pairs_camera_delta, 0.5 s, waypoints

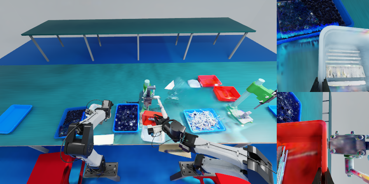R 111 159 715, -54 -48 69, -2 -81 -59, 6. L -336 207 862, -67 28 69, 21 -82 54, 6. Camera 876, -1 -68 -74

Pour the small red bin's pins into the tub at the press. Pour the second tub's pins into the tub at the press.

R: position x=-8 y=+50 z=-17 rotation rx=+19.3 ry=+4.2 rz=-8.9 grip=-6 | L: position x=+0 y=+0 z=+0 grip=-6
